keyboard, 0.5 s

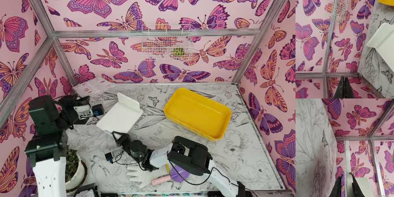R -174 805 405, -75 3 66, 0 -100 4, 12. L -228 504 396, 29 31 91, 22 90 -38, 0. Camera 911, 0 79 62, 100 0 0

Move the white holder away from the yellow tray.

R> d21 r55 w6 k17 j12 x12 L> x1
